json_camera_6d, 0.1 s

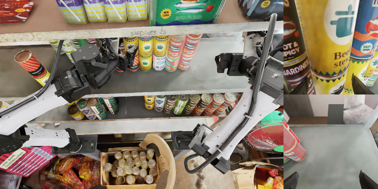R 308 -124 529, -3 -46 89, 100 -2 2, 92. L -49 -180 555, 55 -71 45, 84 47 -28, 64. Camera 839, -2 -48 -88
{"right": {"position": [0.308, -0.124, 0.529], "rotation": [-0.012, -0.888, -0.460, 1.000, -0.022, 0.017], "gripper": 0.092}, "left": {"position": [-0.049, -0.180, 0.555], "rotation": [0.010, -0.527, -0.850, 0.838, 0.469, -0.281], "gripper": 0.064}}

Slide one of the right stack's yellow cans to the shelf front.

{"right": {"position": [0.308, -0.124, 0.529], "rotation": [-0.012, -0.888, -0.460, 1.000, -0.022, 0.017], "gripper": 0.092}, "left": {"position": [-0.049, -0.183, 0.557], "rotation": [0.012, -0.520, -0.854, 0.835, 0.475, -0.277], "gripper": 0.064}}
